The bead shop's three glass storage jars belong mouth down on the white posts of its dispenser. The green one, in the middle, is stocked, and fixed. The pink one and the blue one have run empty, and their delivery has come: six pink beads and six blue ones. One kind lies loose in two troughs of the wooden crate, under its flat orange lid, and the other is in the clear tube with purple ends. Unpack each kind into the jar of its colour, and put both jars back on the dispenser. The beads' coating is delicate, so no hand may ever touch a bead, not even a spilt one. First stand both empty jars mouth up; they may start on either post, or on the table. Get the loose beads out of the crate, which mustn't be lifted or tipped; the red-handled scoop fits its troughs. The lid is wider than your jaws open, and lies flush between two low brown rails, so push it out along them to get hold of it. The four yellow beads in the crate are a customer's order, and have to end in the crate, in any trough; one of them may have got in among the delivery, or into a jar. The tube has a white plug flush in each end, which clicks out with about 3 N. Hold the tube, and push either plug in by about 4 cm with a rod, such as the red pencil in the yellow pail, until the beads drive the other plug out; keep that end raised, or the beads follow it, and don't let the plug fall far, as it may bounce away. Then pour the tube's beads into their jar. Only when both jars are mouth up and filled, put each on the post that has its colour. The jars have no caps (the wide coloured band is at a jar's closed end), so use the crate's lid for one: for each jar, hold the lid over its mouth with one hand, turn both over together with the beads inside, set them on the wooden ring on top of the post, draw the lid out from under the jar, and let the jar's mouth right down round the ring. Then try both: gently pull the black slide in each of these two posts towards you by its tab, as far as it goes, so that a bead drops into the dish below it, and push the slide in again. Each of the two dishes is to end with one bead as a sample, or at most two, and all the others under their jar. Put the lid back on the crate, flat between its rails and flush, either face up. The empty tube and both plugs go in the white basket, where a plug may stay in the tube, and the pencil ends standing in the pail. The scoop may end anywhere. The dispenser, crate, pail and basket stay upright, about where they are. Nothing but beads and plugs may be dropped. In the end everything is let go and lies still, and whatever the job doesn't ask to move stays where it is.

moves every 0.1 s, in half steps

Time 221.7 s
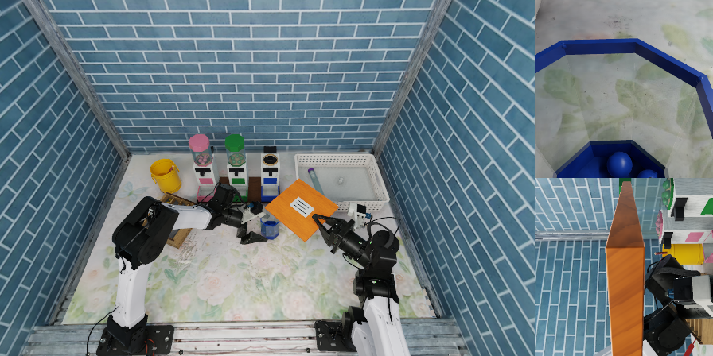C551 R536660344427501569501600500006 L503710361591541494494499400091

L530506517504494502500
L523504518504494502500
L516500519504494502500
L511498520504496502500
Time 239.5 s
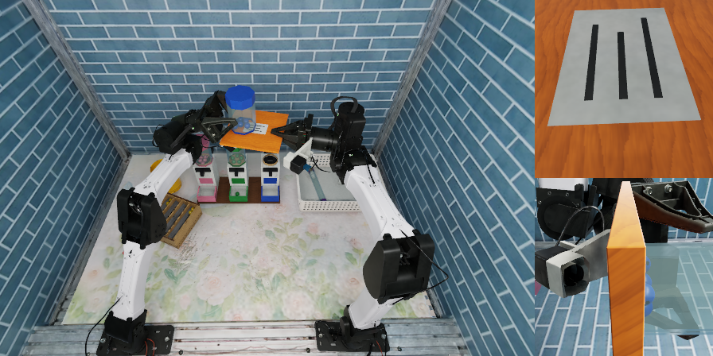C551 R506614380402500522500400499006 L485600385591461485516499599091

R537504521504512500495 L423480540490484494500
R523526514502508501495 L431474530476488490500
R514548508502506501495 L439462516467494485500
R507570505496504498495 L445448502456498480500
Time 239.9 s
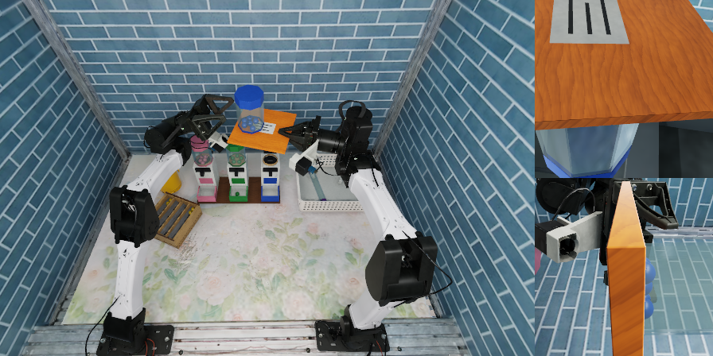C551 R510617381403498526501400496006 L477607394592461496510514599091

R504576506 L443420486457498474500
R508570512 L441406476458498470500
R512562518498504499495 L439404475457496467500
R515554526 L445424482453498468500
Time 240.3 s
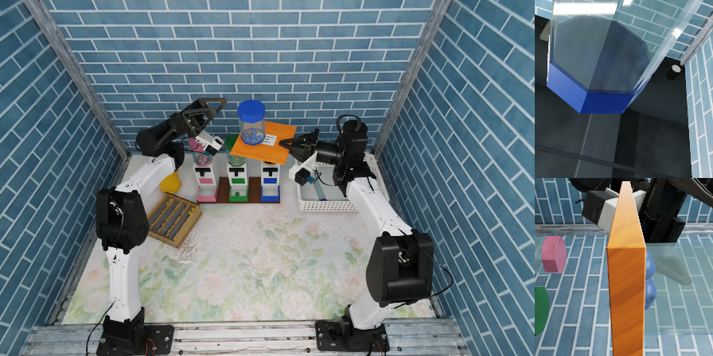C551 R511627382404499527500400497006 L472603393589454506511534593091

R517554533 L450442490450500469500
R516564539496502498495 L463458496448502468500
R516578545492502499495 L475468498446504467500
R516586545489502500495 L485472494446508467500
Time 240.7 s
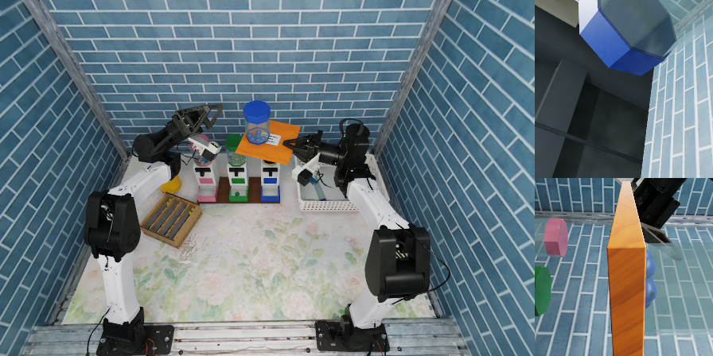C551 R514631386404498530500400494006 L469606394585450518516557581091

R515586543489500500495 L491468490449508466500
R516580541490500498495 L502468486451510467500
R516576541490500498495 L502468484451510467500
R516578539490500498495 L499468487451510467500
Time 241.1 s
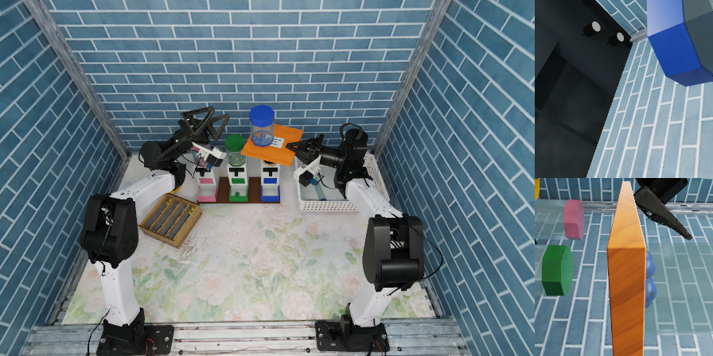C551 R517638391405498532500400495006 L472611394581448527527574562091

R516580539492500499495 L498472488451508467500
R517582537492500499495 L499474491451508467500
R515582536492500499495 L502476490448508468500
R515582536490500498495 L501476492448508468500
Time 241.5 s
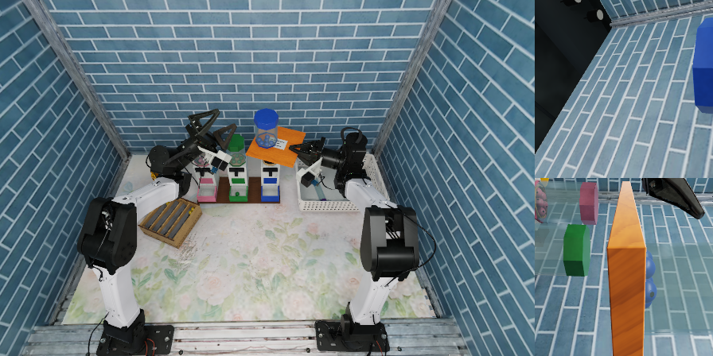C551 R519644396406498533500400494006 L475615394578449536536584541091

R515584536490498498495 L499476491448506468500
R517584537490498498495 L499478491449504466500
R517580537492500499495 L501482492448504468500
R517572537 L500484494448504468500
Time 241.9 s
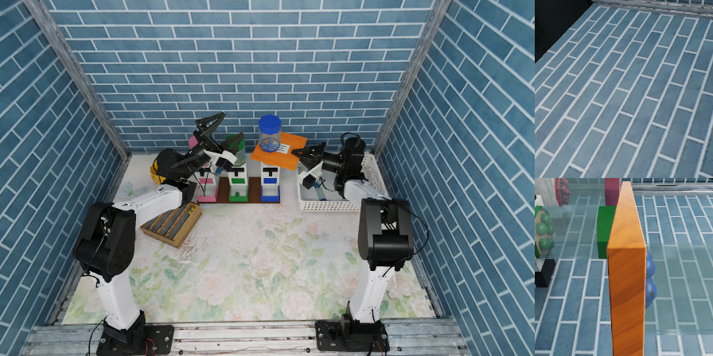C551 R522654401406499535500400498006 L480621393575454547546588513091

R516566535 L500484494448502468500
R517566537496500498495 L500486494448502468500
R517566537 L500488494448500468500
R515566536 L500488494448500468500
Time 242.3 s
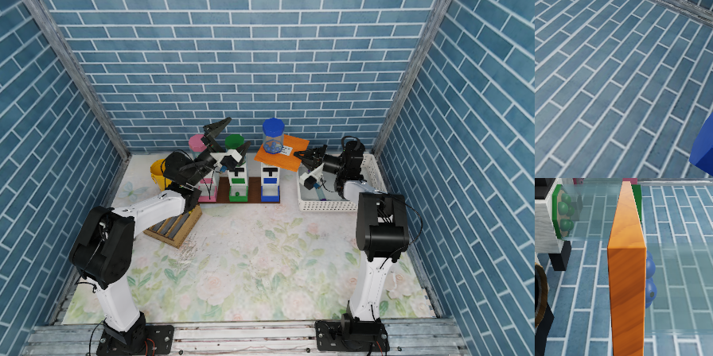C551 R525661406407499536500400498006 L484626393573461557554583488091

R514566536496500500495 L500490494447498470500
R506564528 L500492494447496470500
R497560523 L500494494447494470500
R490554520494498500495 L500496496449492471500
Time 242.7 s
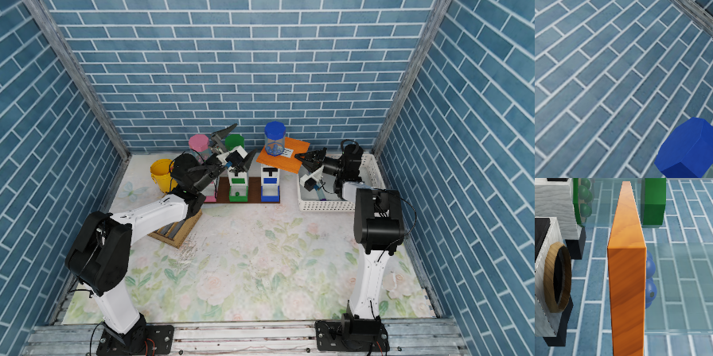C551 R526667409407499537500400497006 L488632392570473566560572466091

R484550517494498500495 L500498496449492471500
R479552515494498500495 L500500496449490473500
R479554515491498501495 L500498496449488473500
R478554512491498501495 L502496496449484473500
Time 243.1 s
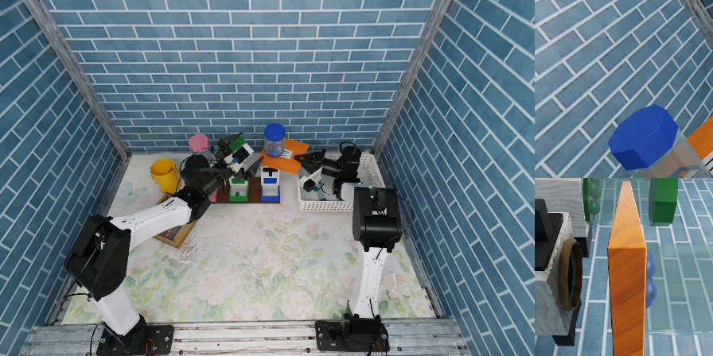C551 R525670410407499537500400496006 L492641392567488574566556449091

R478548512489498500495 L501492498451482471500
R483540510489498500495 L499486502454478470500
R487536510491500501495 L496478505456476469500
R489538511489500500495 L495478511458472470500
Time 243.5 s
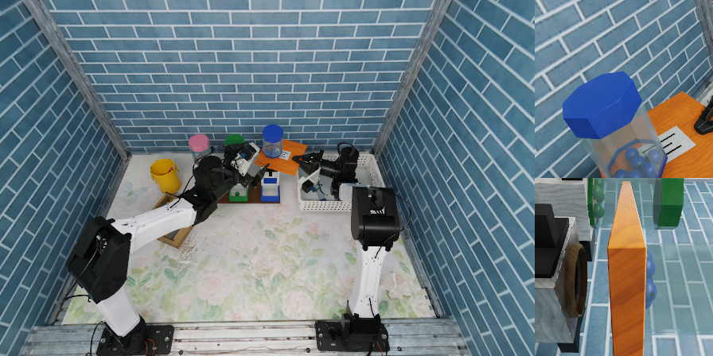C551 R524671410407499536500400496006 L495648392561504579572539442091

R489538511489500500495 L494484515457470472500
R489540511489500500495 L494494521459466474500
R490536509489500500495 L494512526455464477500
R494524504492500499495 L494524530458462481500
